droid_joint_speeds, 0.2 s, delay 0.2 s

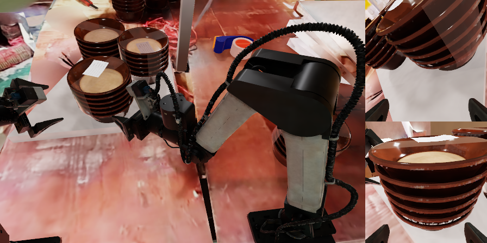R joints 50 116 41 66 2 2, 320 69 105, 65 74 -16, 75 -66 -3, 87. L joints 18 91 36 8 60 80, 350 272 109, 59 -72 -37, -76 -35 -55, 93. Camera -88 -3 554, 61 -13 -78, -13 -99 7

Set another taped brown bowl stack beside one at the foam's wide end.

[-0.02, 0.06, 0.20, -0.16, -0.03, 0.01, 0.08, 0.00, -0.03, -0.02, 0.02, -0.01, -0.03, 0.02]
